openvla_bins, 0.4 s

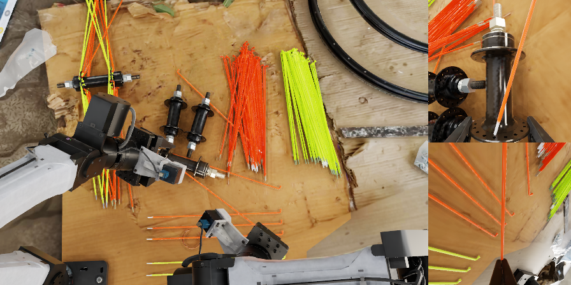R 102 180 718, 40 -14 91, 48 -81 -34, 2. L -100 34 799, 61 10 78, -30 95 12, 56. Camera 802, 0 -32 -95

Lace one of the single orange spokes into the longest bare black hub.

132 131 126 128 128 128 0 128 128 128 128 128 128 122
